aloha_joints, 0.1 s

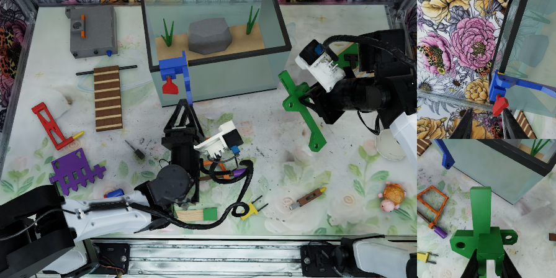R joints 7 81 76 -56 -23 -31, 327 -195 213, 39 45 -80, 71 -70 -5, 23. L joints -63 90 32 67 -63 84, 294 62 221, 100 1 6, 6 -23 -97, 36. Camera -1 3 844, 34 2 -94, 1 -100 -2
[-1.101, 1.577, 0.559, 1.166, -1.106, 1.464, 0.38, 0.128, 1.415, 1.319, -0.982, -0.402, -0.547, 0.24]

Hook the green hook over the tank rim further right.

[-1.123, 1.564, 0.594, 1.223, -1.072, 1.282, 0.39, 0.168, 1.351, 1.297, -0.846, -0.546, -0.585, 0.00]
